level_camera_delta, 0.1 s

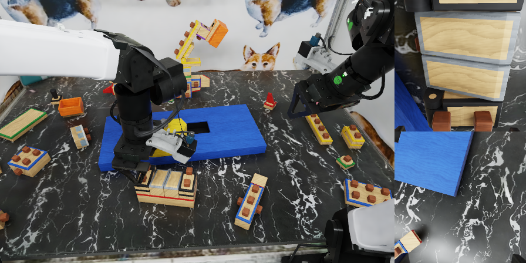R 236 328 434, -30 89 35, 90 14 42, 79. L -114 416 355, -3 100 -2, -14 -3 -99, 77. Camera 505, 0 67 74, 100 0 0

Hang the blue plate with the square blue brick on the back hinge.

R500500500500500500501 L479439529502493498478
